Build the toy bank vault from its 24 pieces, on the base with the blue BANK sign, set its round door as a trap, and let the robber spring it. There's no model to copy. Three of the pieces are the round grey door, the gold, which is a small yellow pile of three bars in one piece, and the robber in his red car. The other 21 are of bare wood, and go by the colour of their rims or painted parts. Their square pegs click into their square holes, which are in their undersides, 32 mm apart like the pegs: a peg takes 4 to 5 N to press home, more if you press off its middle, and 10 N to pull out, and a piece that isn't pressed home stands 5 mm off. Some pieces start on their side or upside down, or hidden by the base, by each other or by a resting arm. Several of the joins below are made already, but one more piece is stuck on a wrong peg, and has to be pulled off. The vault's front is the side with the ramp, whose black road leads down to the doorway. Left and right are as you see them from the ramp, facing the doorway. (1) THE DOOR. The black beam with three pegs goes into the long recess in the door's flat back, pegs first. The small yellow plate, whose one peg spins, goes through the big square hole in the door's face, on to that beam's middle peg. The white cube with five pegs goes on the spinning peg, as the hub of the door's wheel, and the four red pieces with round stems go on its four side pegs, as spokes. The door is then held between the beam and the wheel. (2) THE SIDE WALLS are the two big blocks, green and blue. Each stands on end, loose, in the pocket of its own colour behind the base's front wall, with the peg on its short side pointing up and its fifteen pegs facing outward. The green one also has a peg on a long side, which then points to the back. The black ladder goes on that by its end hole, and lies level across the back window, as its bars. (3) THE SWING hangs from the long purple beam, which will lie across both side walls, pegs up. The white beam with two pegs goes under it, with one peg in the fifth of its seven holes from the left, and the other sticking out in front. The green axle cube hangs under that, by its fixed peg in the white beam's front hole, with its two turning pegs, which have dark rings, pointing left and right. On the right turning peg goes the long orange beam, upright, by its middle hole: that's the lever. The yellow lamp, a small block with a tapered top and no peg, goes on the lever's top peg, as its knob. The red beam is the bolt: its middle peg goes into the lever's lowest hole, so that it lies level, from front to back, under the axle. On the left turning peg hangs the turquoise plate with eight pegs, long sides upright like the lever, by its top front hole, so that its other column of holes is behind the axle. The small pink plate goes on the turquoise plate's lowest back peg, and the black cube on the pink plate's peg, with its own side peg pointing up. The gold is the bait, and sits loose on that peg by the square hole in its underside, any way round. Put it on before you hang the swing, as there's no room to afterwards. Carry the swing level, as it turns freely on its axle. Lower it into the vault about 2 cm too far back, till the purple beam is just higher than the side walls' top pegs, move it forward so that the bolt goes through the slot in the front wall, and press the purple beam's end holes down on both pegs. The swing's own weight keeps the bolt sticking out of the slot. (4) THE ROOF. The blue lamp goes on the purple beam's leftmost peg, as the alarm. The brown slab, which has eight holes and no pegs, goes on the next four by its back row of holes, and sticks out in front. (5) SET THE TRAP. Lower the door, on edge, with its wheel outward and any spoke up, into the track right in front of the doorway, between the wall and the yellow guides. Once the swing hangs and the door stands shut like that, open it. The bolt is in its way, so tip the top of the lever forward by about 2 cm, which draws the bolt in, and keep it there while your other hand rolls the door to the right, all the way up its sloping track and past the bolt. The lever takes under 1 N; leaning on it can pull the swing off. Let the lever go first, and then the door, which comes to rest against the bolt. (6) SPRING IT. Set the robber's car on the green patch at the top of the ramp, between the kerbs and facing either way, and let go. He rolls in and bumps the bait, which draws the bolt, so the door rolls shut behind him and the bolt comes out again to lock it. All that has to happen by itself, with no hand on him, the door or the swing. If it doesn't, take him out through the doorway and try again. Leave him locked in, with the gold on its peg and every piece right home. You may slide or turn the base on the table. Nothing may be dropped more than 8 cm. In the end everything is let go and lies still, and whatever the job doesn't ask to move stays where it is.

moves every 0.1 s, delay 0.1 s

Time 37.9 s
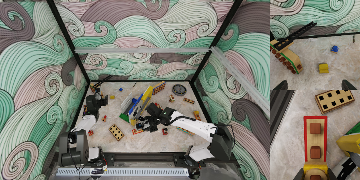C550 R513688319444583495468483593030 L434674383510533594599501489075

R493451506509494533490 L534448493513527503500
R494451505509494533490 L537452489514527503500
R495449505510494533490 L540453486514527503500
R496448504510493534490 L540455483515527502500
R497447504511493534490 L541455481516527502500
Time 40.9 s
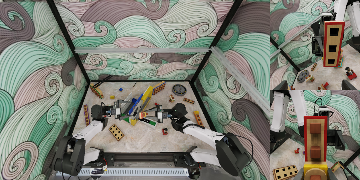C550 R514646325401489492499445583030 L496644332599490498504556417075

R505491500504502504490 L509509485499507502500
R505492500504502503490 L507508487499505502500
R505492500503502503490 L507506491499503502500
R505492500503503503490 L508505494
R505492501503503503490 L506505496
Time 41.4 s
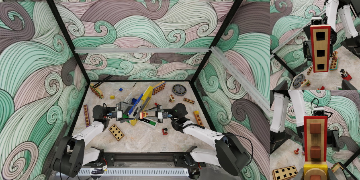C550 R515645325401488492500445583030 L499645327599492491497558418075

R505492501503503503490 L507504499
R506492501503503503490 L508502501
R505492501503503503490 L508500501
R505492500503503503490 L505499502
R505492500503503503490 L503498504
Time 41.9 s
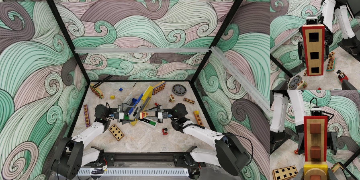C550 R515645325401488492500445583030 L501647326599493489495556417075

R505492501503503503490 L502496503
R506492501503503503490 L502496502
R505492501503503503490 L502496502
R505492501503503503490 L502496502
R505492501503503503490 L501495502
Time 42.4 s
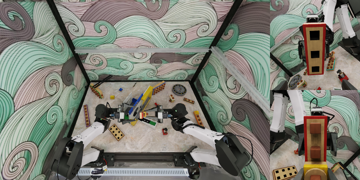C550 R515645325401488492500445583030 L501648326599493490495556417075

R505492501503503503490 L501496502
R505492500503503503490 L502495502
R505491500504503503490 L502495502
R504491500503502503490 L502496502
R504491501503502503490 L502495502
R503492501503502503490 L501495502
R503493501503502502490 L501495502
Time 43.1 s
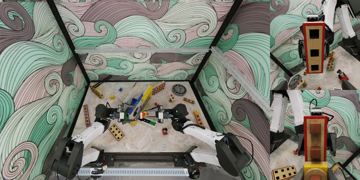C550 R515645325401487492501444583030 L501648326599493490495556417075

R503494501502502502490 L502495502
R503495501502502502490 L502495502
R502495501502502502490 L501496502
R502495500 L501495502
R502495501 L502495502
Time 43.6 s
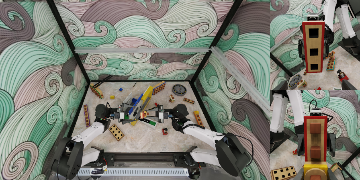C550 R515645325401487492501443582030 L501648326599493490495556417075

R502495501 L502495501
R502495501 L501496502
R502495501 L501495502
R502495501 L502495501
R502495501 L502495501
R502496500 L501495502
R502497500 L501495502
R501498500 L501495502
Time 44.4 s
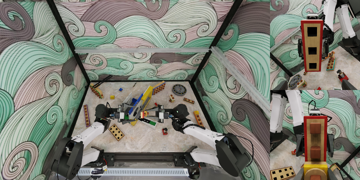C550 R516644325401486493503443582030 L501648326599493490495555417075

R501498500 L501495502
R501498500 L501495502
R501498500 L501496501
R501498500 L501497501
hold
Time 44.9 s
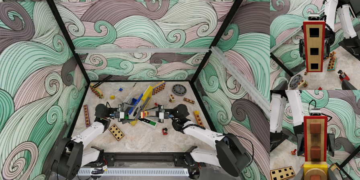C550 R516644325401486493503442582030 L501647326599493491496556417075

hold
hold
hold
hold
hold
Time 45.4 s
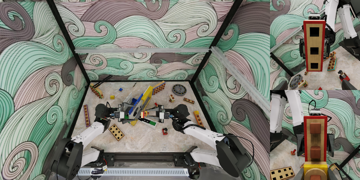C550 R516643325401485493503442582030 L501646326599492491497555417075

hold
L505500500
L509500501501501499500
L512500501
L512501504
L514501504
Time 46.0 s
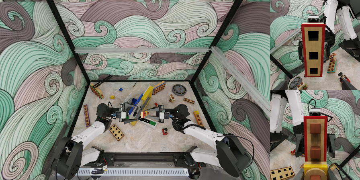C550 R516643325401485494503442582030 L505646326599492489495556418075

L514502504
L514503504
L509505505
L508505505
L508505504
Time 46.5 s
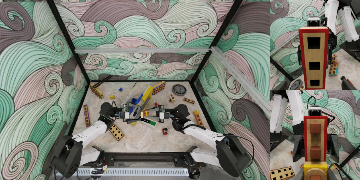C550 R516643325401485494503442582030 L509645325599491489496557418075

L508504503
L508504503
L507504504
L506504503
L505504503
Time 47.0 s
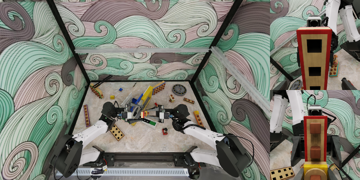C550 R516643325401485494503442582030 L511645325599491489496557418075

L503504503
L502504503
L502504503
L501504503
L501504502
L501504502
L501504502
L501504502
L501504502
L501504502
L501503502
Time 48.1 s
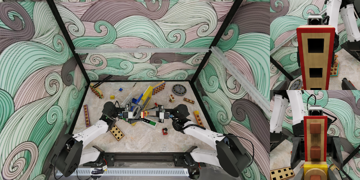C550 R516643325401485494503442582030 L512645326599492490497556417075

hold
hold
L500499499501500499460
L500499499501500499460
L500500499501500499460
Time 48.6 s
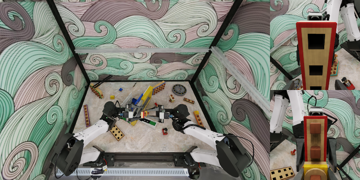C550 R516643325401485494503442582030 L513646326599492490496556417046

L500500499500500500463
L499500500500500500469
L500500500500500500469
L500500500500500500469
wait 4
R500500499 L499500500
R501499499 L498500501
R503498499501500500490 L497500502500499500490
R504497499502500500490 L496500502
R505495498503500501490 L495501503500498500490
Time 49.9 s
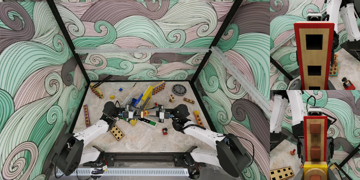C550 R516643325401485494504442582030 L513646326599492490496556417030

R507494499504500502490 L493501504
R508492499505501502490 L492501505
R510491499506501503490 L490501506500497500490
R511489499507501503490 L489502507500497500490
R513487498508501503490 L488502508500496500490
R513486498508502504490 L486502508500496500490
R508489494507500503490 L490503503
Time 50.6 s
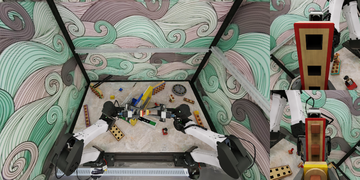C550 R519641326401484496506440579030 L511645328599492493499557418030

R503499496502499501490 L493503497
R501507499497498499490 L494502493499503500490
R500508500496499498490 L495502492499503500490
R500509501495499498490 L495502490499504500490
R500511502494499497490 L495503489499504500490
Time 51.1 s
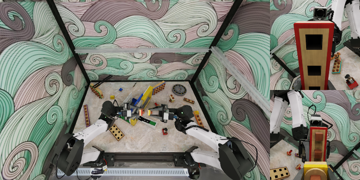C550 R520640324402482494507437578030 L510645329599491493499557418030

R500512502493499497490 L495503489499504500490
R500510502494499497490 L495504491499504500490
R499508503495499498490 L495503492499503501490
R499507503496500498490 L496504493
R499507503497500498490 L496504494
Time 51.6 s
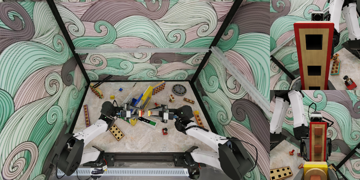C550 R520641324402483494505440580030 L510645328599491491497557418030

R499507503497500498490 L496504495
R499506503497500498490 L496504495
R499506503 L496503495
R499506503 L496503495
R499505503 L496503495
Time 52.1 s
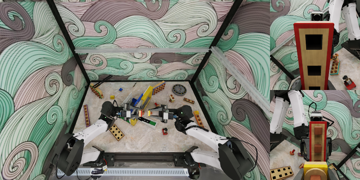C550 R520641324402484494505441580030 L510645328599491491497557418030

R500505502 L496503495
R500505502 L496503495
R500505502 L496503495
R499505502 L497504497
R499505502 L498504499
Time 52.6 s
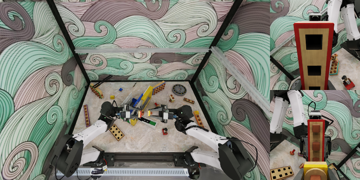C550 R520641324401484494505441581030 L509645326599492489496557418030

R499504502 L499503500
R500504502 L499503500
R500504502 L499503500
R500503502 L499503500
R499503502 L499503500
R499503502 L500503500
R499503502 L499502500
R499503502
R499503502
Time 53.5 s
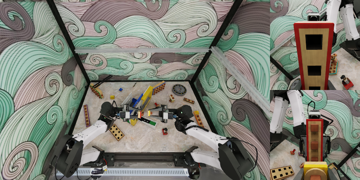C550 R520642324401484494504441581030 L509646326599492489496557418031

R499503501
R499503501
R500502501
R500502501
R500502501
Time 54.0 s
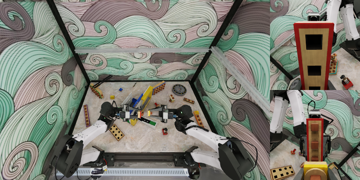C550 R520642325401485494504442581030 L509646326599492489496556417031

R500502501
R500502501
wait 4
R507499501 L493501502
R515499501500501500490 L486503503499499500490
R517496511497505500490 L499507505496498501490
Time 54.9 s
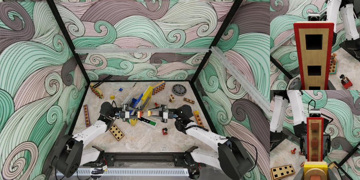C550 R522643326401486496505443582030 L507647327599492491496555416031

R515492517494507500490 L515509504493497502490
R513488524492510500490 L530515504491496505490
R512487530491512500490 L538522508489493508490
R510486528492511501490 L533521513491491508490
R511487530491512501490 L532524514493489510490
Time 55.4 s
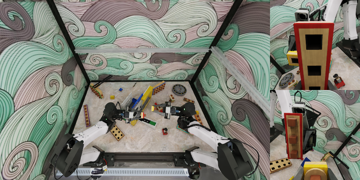C550 R528643335401487509514450585030 L515653326600498493494542410031

R512489533490514501490 L531528511495489513490
R513490535490514500490 L532528508497491514490
R516491539488516500490 L530532506497491517490
R519493542486518500490 L527537504497491519490
R516495535488515500490 L521530503499493516490
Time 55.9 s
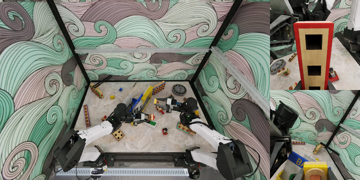C550 R533641346404490525527458587030 L524664326599514500495533406030

R518496535488516500490 L517531502499494517490
R521497537487517500490 L515532501499494518490
R519496531490515500490 L513524501500495515490
R522497532489516500490 L510526499499496517490
R525498532488517500490 L508528499498496519490
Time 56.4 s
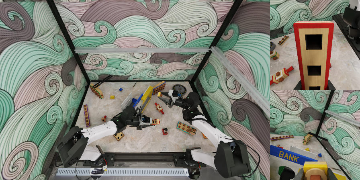C550 R541642359410496544543470585030 L529677324593535504495525403030

R522496528490515500490 L508522499499497515490
R526497527490516499490 L505524497498497517490
R529499527489517499490 L502527496497496519490
R525498523491514499490 L503520497499498515490
R528500523490515499490 L500521497498497516490
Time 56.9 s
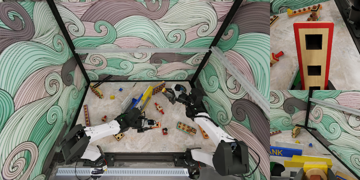C550 R551643369421505561559480578030 L529687322583555505494518402030

R531501523489516499490 L497523497497496518490
R526499519492514499490 L499517497498497515490
R530499518491515499490 L497517497496496516490
R533501517490516499490 L493518496495495518490
R527498514492513499490 L495514497496496515490
